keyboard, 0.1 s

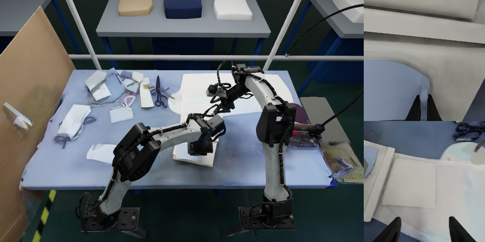R 160 716 570, -67 74 -6, -8 1 100, 61. L 90 789 365, 8 99 8, 100 -8 0, 8. Camera 825, 1 83 56, 100 -1 0

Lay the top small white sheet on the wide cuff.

L> x8
